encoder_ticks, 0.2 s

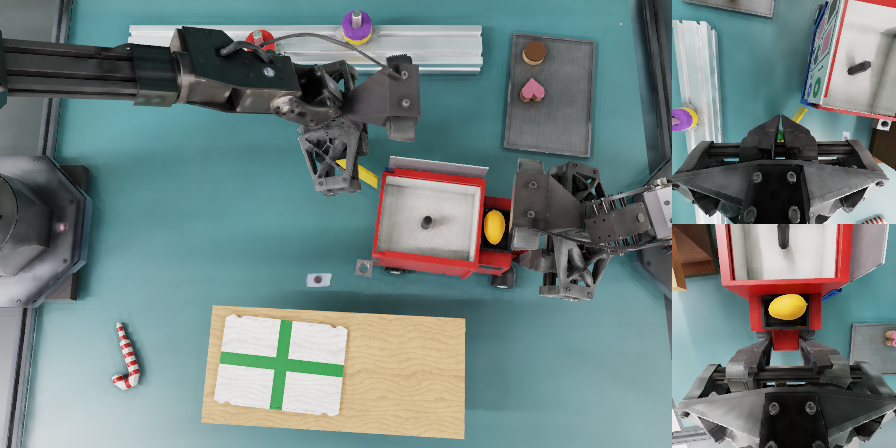R joints 8 -18 63 -13 22 27, -16 -209 49, 5 40 -92, 99 -13 0, 40. L joints 14 19 13 -8 34 18, 101 -12 66, 2 -40 -91, -100 -4 0, 0. Camera -167 -9 796, 23 4 -97, 1 -100 -4
2144,1846,2767,1900,2300,2350,40,2205,2261,2202,1957,2434,2253,0

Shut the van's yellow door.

2144,1846,2767,1900,2300,2350,24,2198,2244,2224,1952,2422,2252,0
